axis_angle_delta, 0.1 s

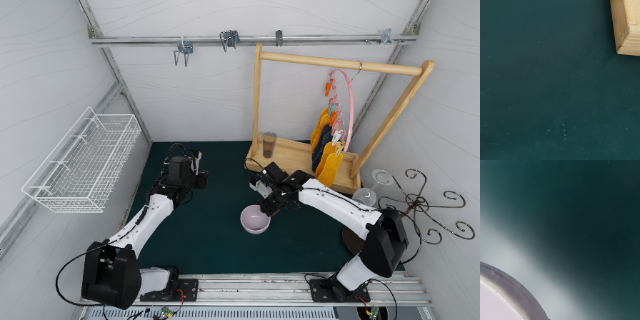R 247 -42 144, 12 33 -94, 66 -73 -18, 8. L 384 207 192, 77 -27 -58, -25 -96 11, 51. Camera -130 40 866, 66 1 -75, 0 -100 -1

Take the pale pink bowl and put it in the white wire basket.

right position: 2.8 0.6 2.3; rotation: 0.09 -0.23 -0.97 4.2; gripper: 0.1
left position: -1.3 -1.8 2.5; rotation: -0.22 0.76 -0.61 6.3; gripper: 5.0
